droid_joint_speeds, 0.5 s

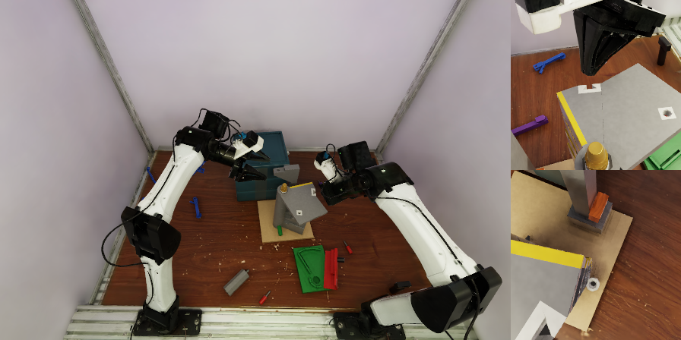R joints 18 82 88 -66 -5 -9, 326 -176 252, 44 25 -86, 48 -88 -1, 0. L joints -21 113 125 -70 66 60, 346 19 341, -11 -93 -34, -99 14 -6, 63. Camera -110 35 874, 64 1 -77, 2 -100 0

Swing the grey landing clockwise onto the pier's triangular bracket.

[0.01, -0.04, -0.14, 0.08, 0.00, 0.01, 1.00, 0.00, 0.00, 0.00, 0.00, 0.00, -0.01, 0.35]
